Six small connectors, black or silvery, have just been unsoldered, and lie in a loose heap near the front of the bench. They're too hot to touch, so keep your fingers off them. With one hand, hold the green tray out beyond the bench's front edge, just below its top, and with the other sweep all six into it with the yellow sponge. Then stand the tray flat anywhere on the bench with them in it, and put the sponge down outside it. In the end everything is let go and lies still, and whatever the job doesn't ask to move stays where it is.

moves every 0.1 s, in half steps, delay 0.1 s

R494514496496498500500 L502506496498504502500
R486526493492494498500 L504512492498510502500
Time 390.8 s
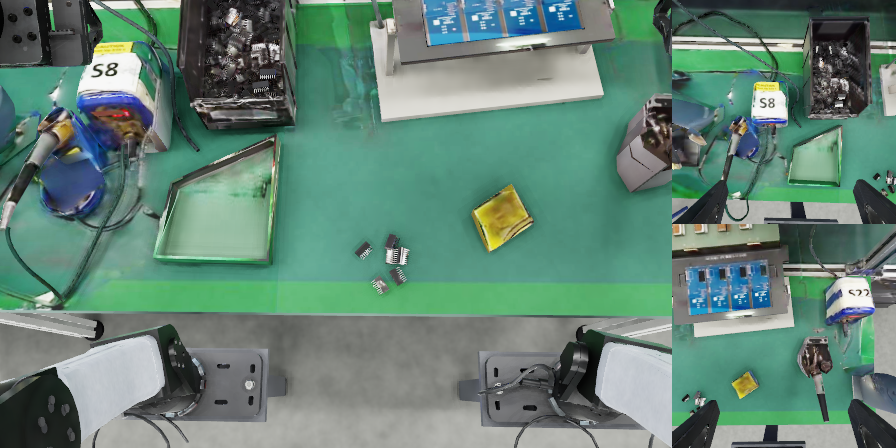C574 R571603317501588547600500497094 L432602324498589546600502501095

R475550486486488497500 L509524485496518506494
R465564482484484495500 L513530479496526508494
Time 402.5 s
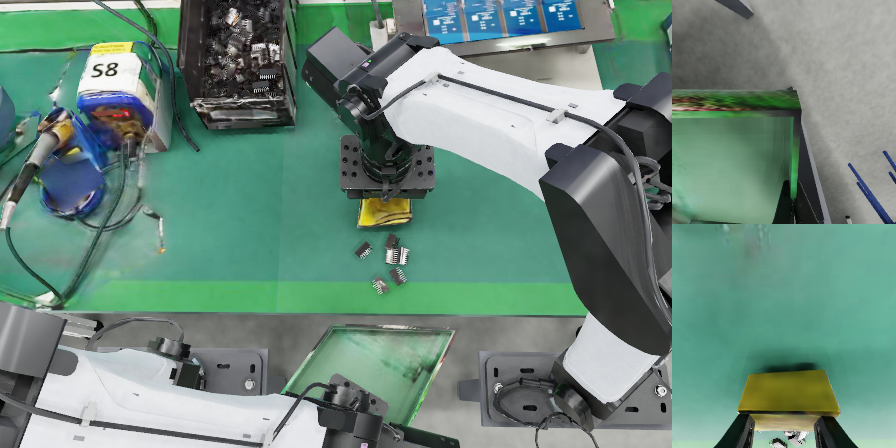C574 R506672307499600495600500495042 L491676239497600502449501414003

R474490498498512500500 L522536507505498490497
R476492499498510500500 L517532509504498492497
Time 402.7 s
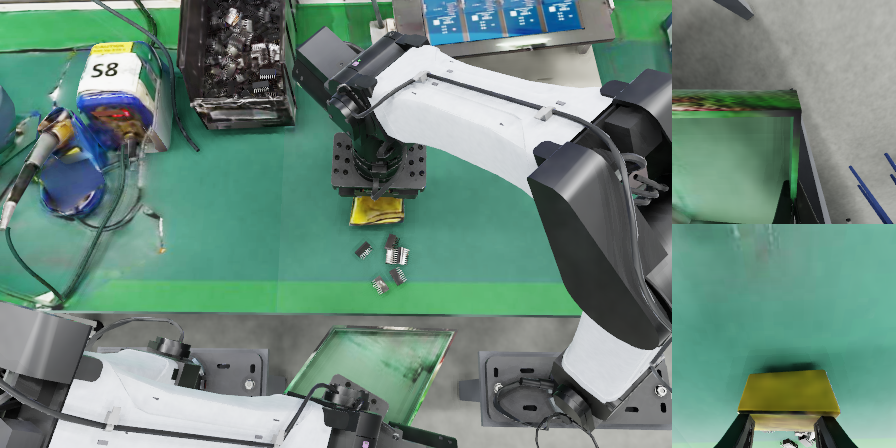C574 R504672307499600495600500492042 L492680239498600502450501414003

R480492499500508500500 L515518509504498494497
R486492497 L513512511504498494497
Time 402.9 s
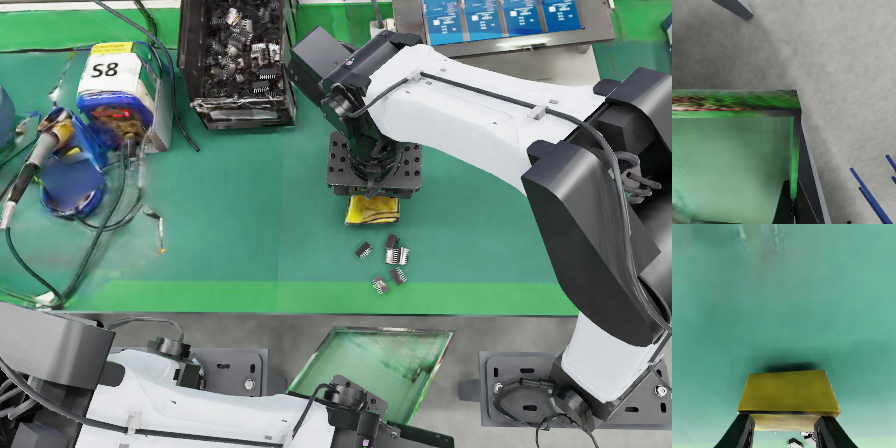C574 R503672307499600495600500490042 L491682239498600502450501414003

R488492497 L511510515504500494497
R490492499 L505512518504500496497
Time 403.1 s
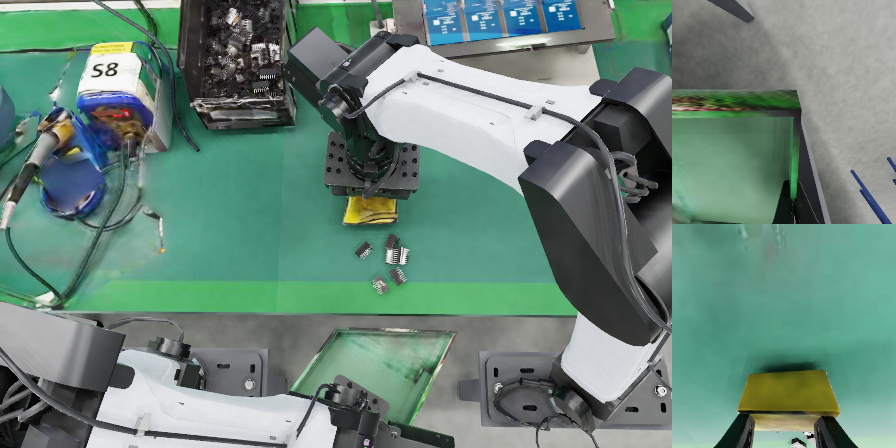C574 R503672307499600495599500489042 L492683239500600502450501413003

R490492499 L503512520
R490492499 L505508518
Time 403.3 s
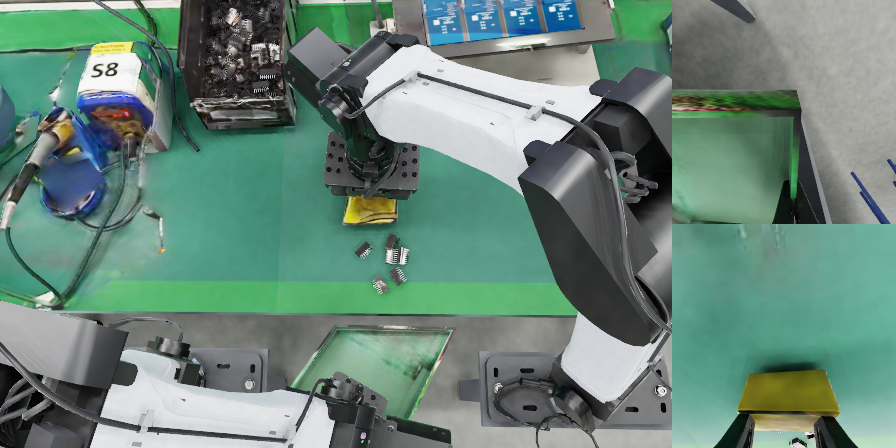C574 R503672307499600495599500489042 L492684240500600502450501413003

R492492500 L505506518506500498497
R496496500 L503504520506500498497
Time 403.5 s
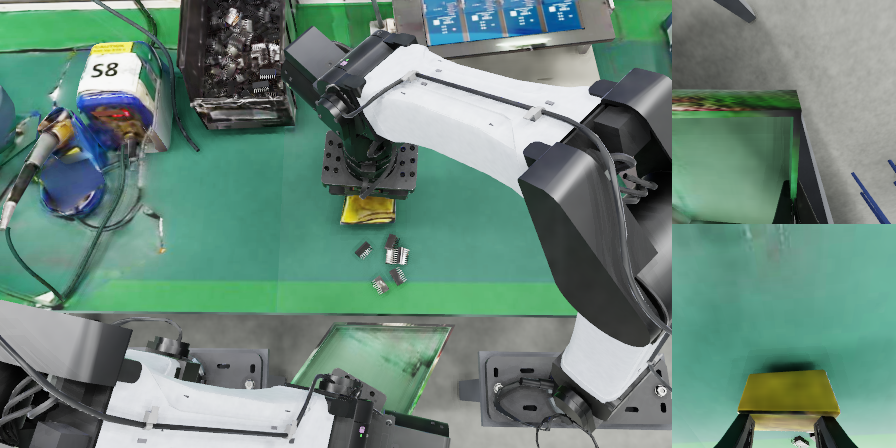C574 R502671307499600495599500489042 L492685241500600502450501413003

L503502516506500498497
L503500514506502498497
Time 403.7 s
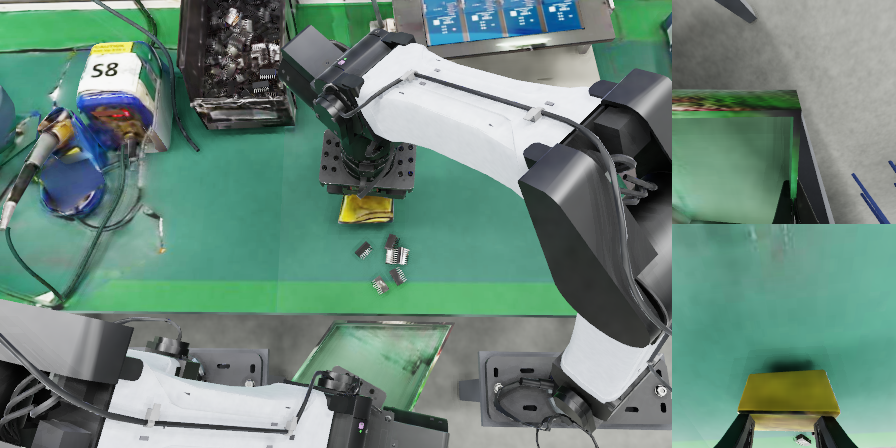C574 R502671307499600495599500488042 L491685241500600502451501413003

L505498510506502498497
L505498510506502498497
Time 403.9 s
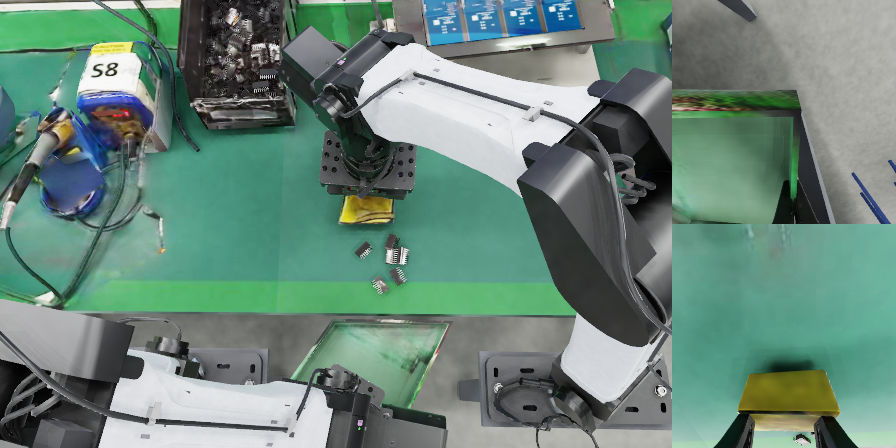C574 R502671307500600495599500488042 L491685241500600502450501413003

L505498510
L503498510
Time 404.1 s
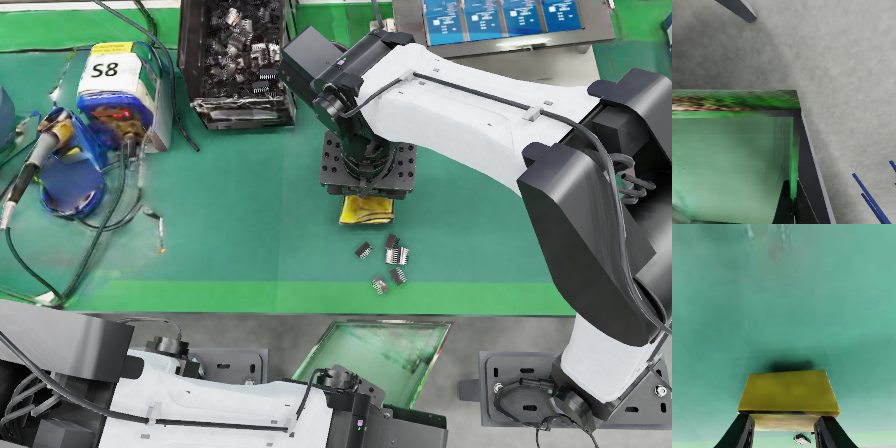C574 R502671307499600495599500488042 L492685241500600502450502413003

L503498510
L503498508
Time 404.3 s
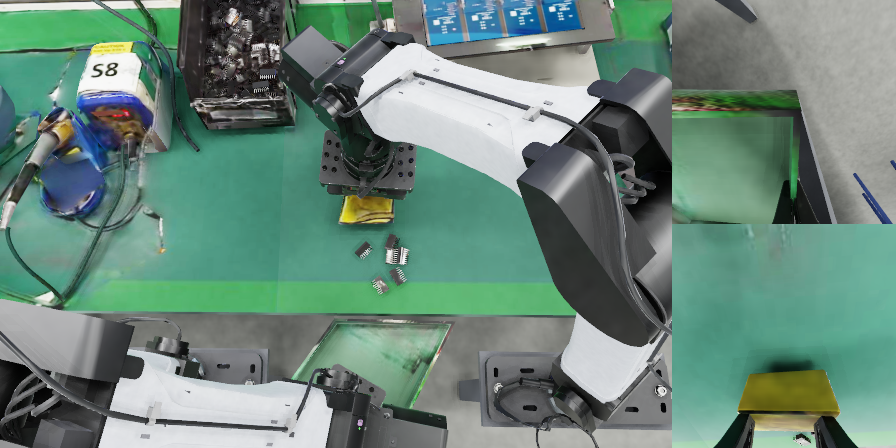C574 R502671307499600495599500488042 L492685242501600502450502414003

L502498506
hold
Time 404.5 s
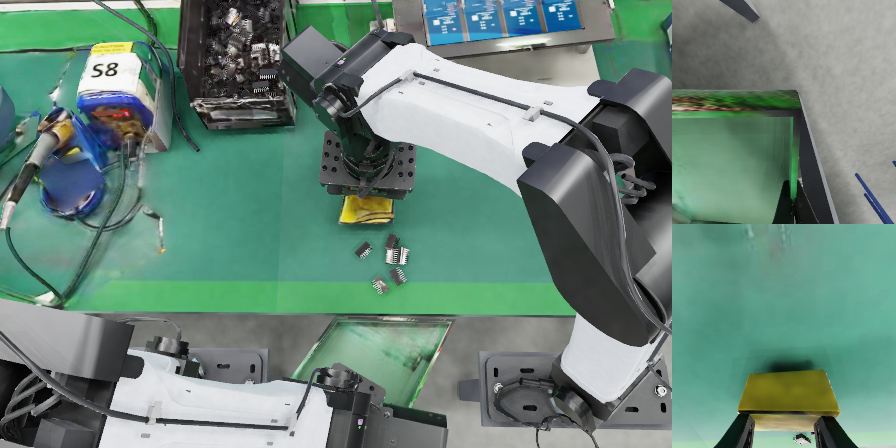C574 R502671307499600495599500488042 L492685242501600504450503414003

hold
hold
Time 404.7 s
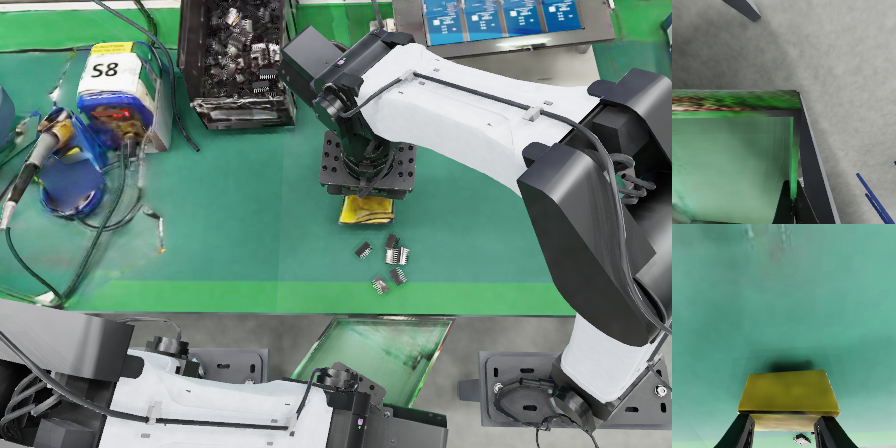C574 R502671307499600495599500488042 L492685243501600504450504414003

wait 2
R496510498500492500500
R492522496500484500500
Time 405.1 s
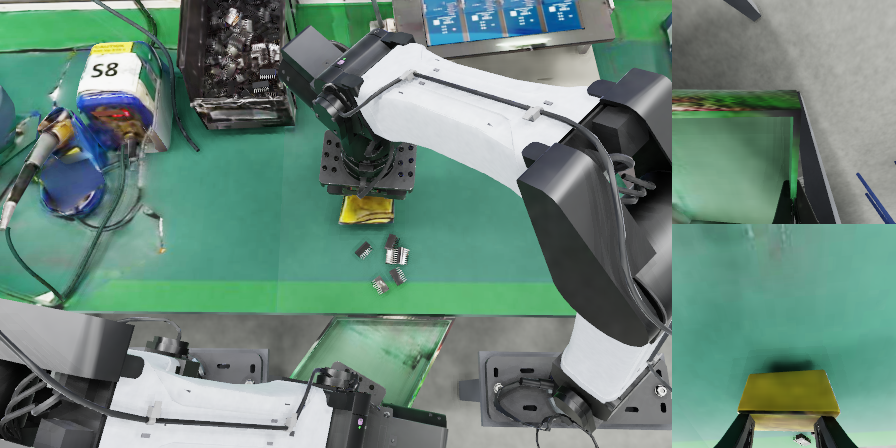C574 R502671307500600495599500488042 L492685243501600504450504414003

R491532489500478500500
R489540485500472502500 L504498498
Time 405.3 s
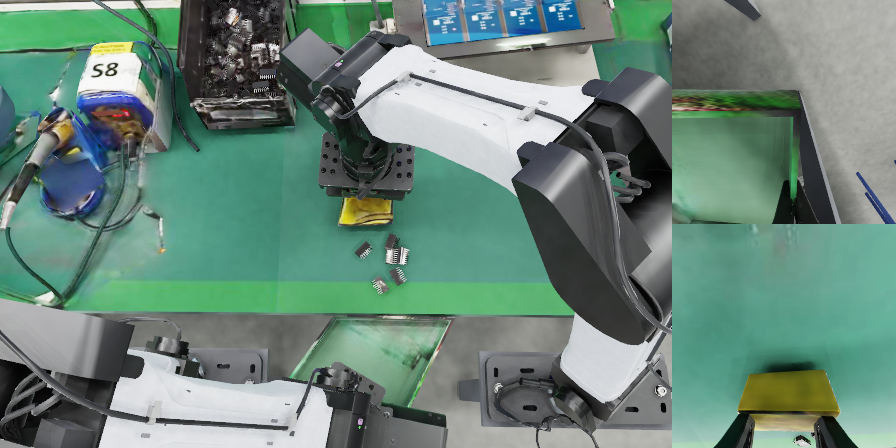C574 R501672307500600495600500492042 L492685243500600504450504414003

R498532466500478500500 L504498498
R505524450500486500500 L504498498
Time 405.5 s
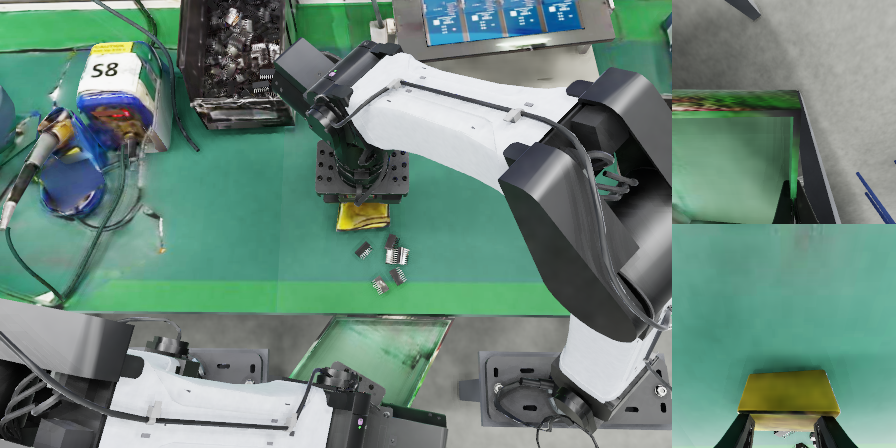C574 R501675305500600494600500498042 L492685243501600504450504414003

R508512434500492500500
R510500429
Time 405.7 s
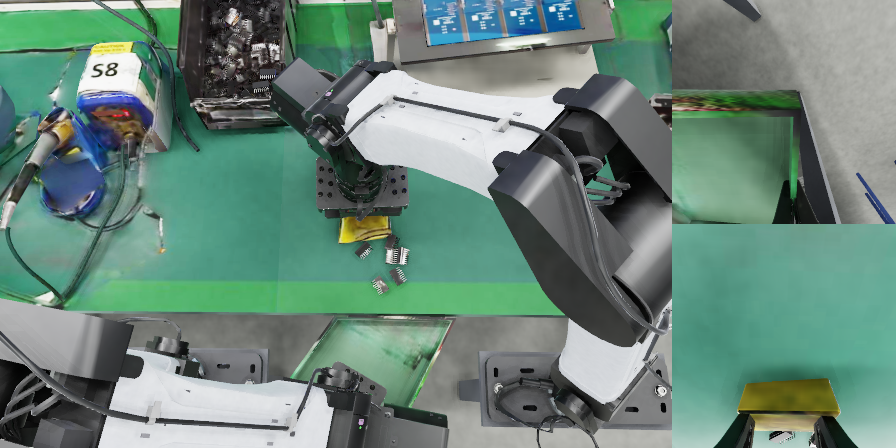C574 R501677301500600494600500502042 L492685243501600504450504414003

R515498421500502502500
R519502419500506500500
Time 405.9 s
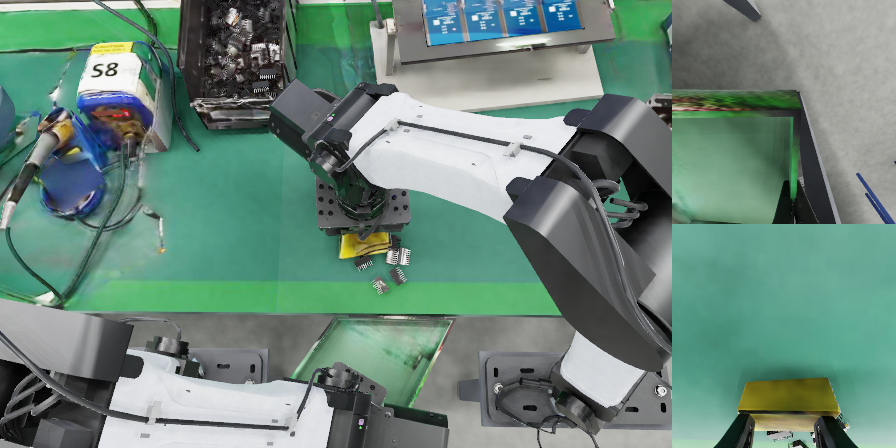C574 R501676295500600495600500504042 L492685243501600504450504414003

R521502421500512500500
R521502421500516500500
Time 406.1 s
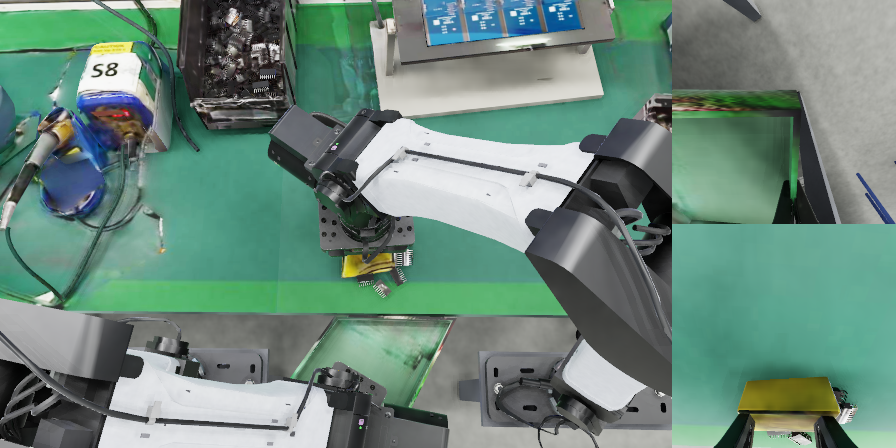C574 R502676287500600495600500502042 L492685243501600504450504414003

R521502425498518500500
R520504429498520500500
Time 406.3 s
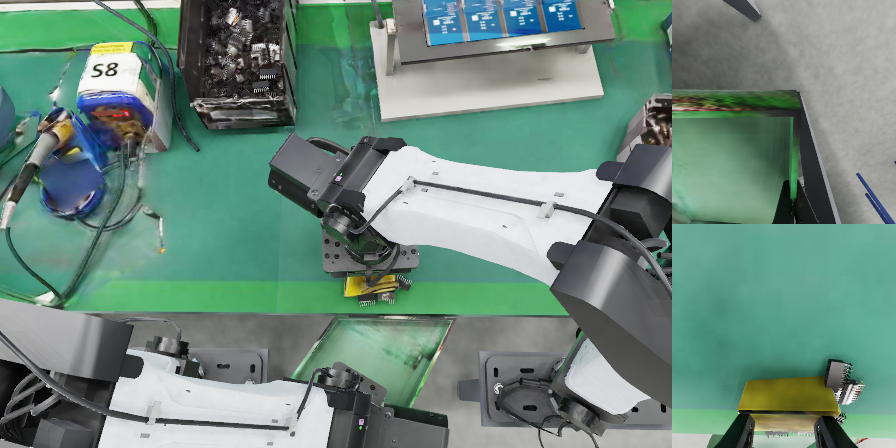C574 R503676283500600495600500501042 L492685243501600504450504414003

R517492451498518500500
R514480471500514500500
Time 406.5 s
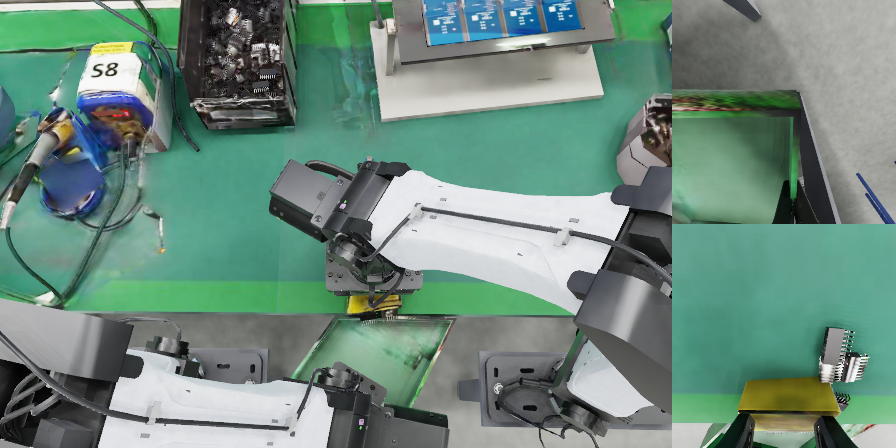C574 R503676278500600495600500498042 L492685243501600504450504414003

R517466509502512500500
R526458540502510500500
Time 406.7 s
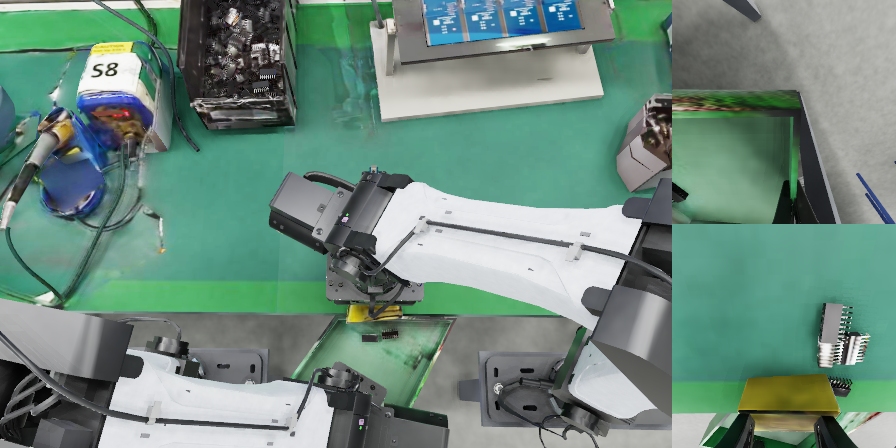C574 R504675277500600494600500495042 L492685243501600504450504414003

R530464568506508500500
R533474584508504500500
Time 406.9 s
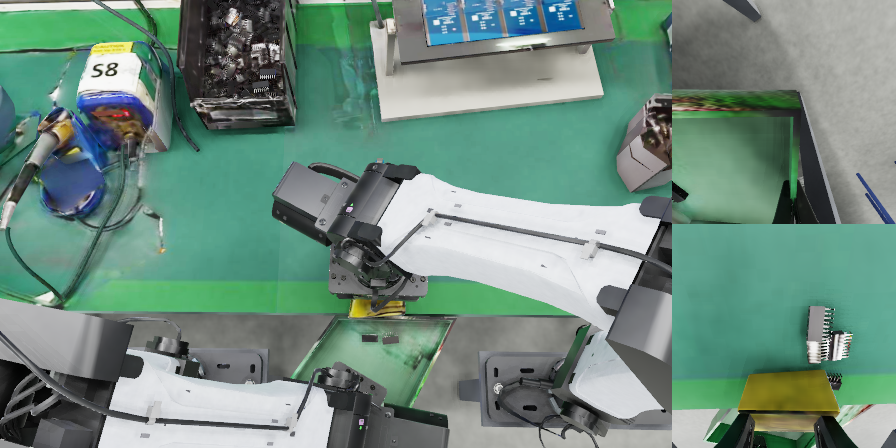C574 R505672282499600495600500490042 L492685243501600504450504414003

R535486578508498499500
R536492572508496497500
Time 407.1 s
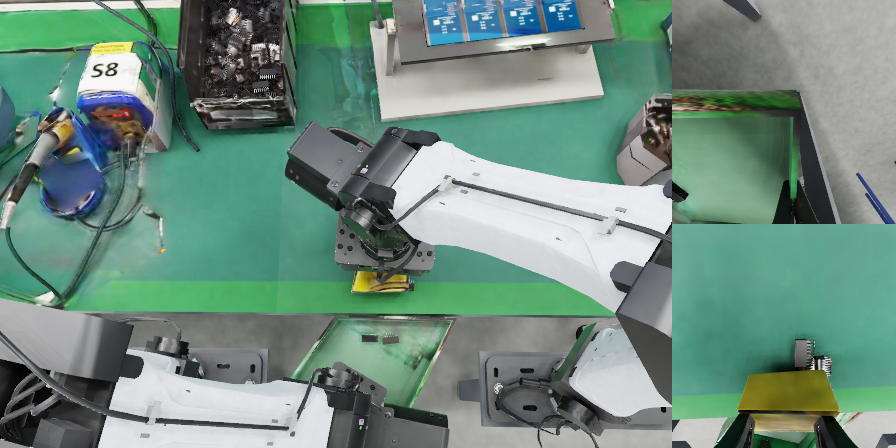C574 R507670288498600496599502488042 L492685243501600504450504414003

R532498568506494496500
R530500560506494496500
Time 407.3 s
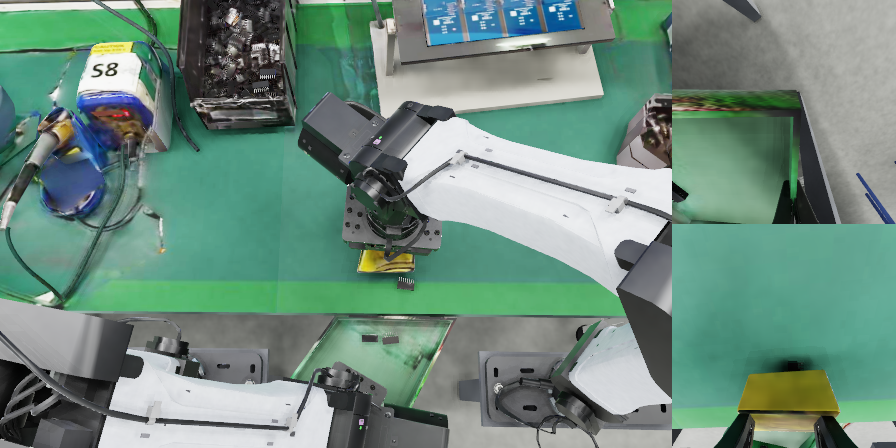C574 R509670294498600497599502487042 L492685243501600504450504414003

R525500552506494496500
R521500543506496496500
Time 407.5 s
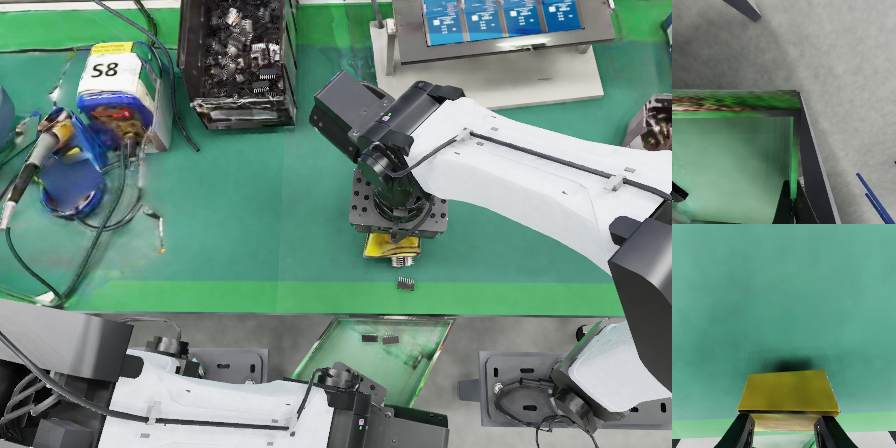C574 R510670298498600498599502488042 L492685243501600504450504414003

R514500531506496496500
R514498527506496496500
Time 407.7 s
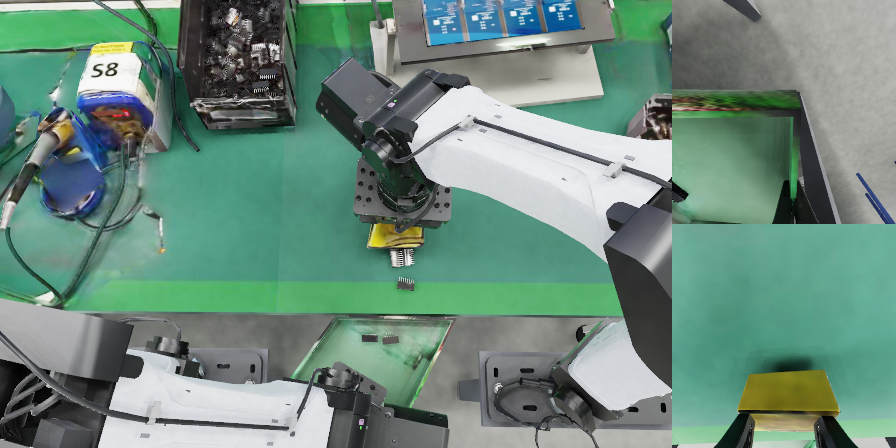C574 R511670300498600498599501488042 L492685243501600504450504414003

R512498527506496498500
R514498529
